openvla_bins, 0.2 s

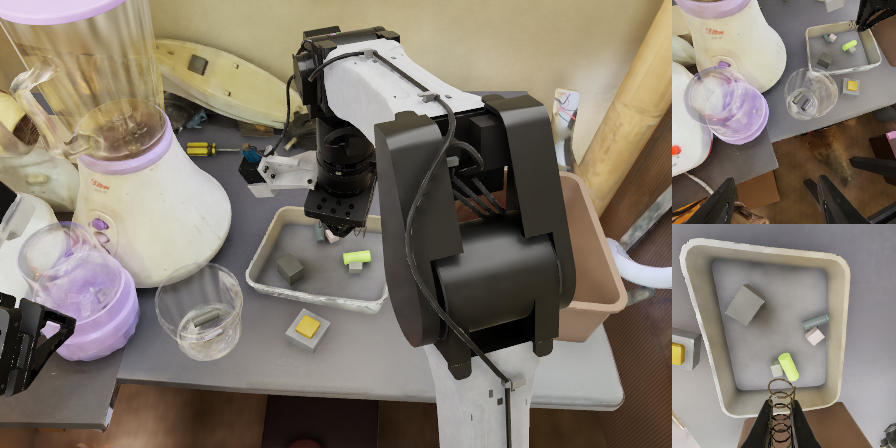R 7 0 728, -2 57 82, 24 -80 55, 14. L -254 78 511, 24 1 97, 94 25 -23, 59. Camera 665, 0 -62 -78

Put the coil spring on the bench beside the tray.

124 111 139 129 135 143 28 128 128 128 128 128 128 159
